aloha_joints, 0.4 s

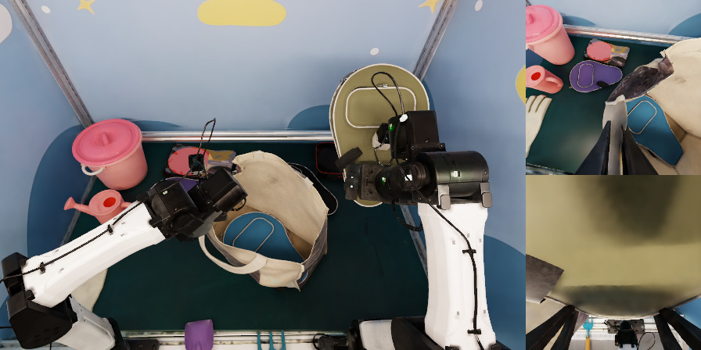R joints 3 78 116 -95 -1 8, 251 -288 384, 54 4 -84, -6 -100 -8, 94. L joints -55 91 96 -70 -39 -54, 286 77 285, 71 9 -70, 13 -99 1, 15. Camera -120 -51 879, 63 -2 -77, -2 -100 1
[-0.963, 1.588, 1.672, -1.215, -0.681, -0.945, 0.15, 0.051, 1.359, 2.029, -1.665, -0.015, 0.140, 0.97]

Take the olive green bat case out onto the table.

[-0.905, 1.595, 1.745, -1.182, -0.656, -0.909, 0.09, 0.001, 1.408, 1.827, -1.533, -0.024, 0.331, 0.62]
